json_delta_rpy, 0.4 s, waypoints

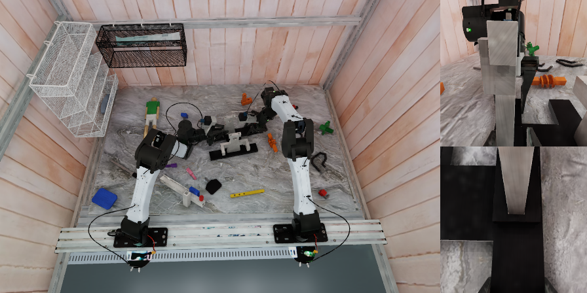R 470 -140 14, -12 61 -79, 98 19 0, 40. L 442 -32 73, 21 -98 2, -98 -21 0, 24. Camera -148 -5 966, 49 0 -87, -2 -100 -1

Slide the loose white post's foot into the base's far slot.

{"right": {"position": {"x": -0.1, "y": 0.1, "z": 0.0}, "grip": 0.00}, "left": {"position": {"x": -2.6, "y": 41.9, "z": 16.4}, "rotation": {"roll": 0.4, "pitch": -0.3, "yaw": -1.8}, "grip": 0.25}}
